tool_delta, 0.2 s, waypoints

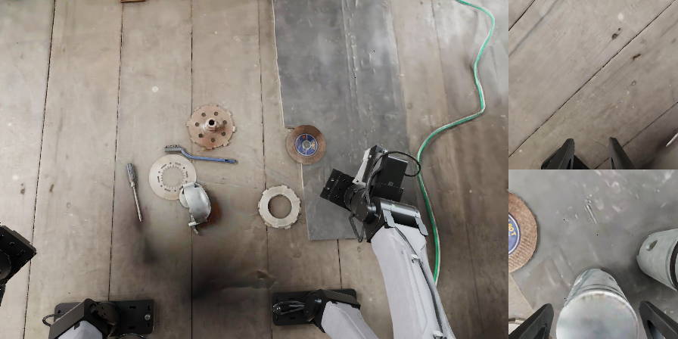R 313 715 97, 15 94 31, 91 -1 -42, 83. L -346 634 -32, -21 96 19, 66 0 75, 34. Camera 768, 13 97 19, 99 -13 0

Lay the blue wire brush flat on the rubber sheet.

R495501494499496500501 L500500500500500500501
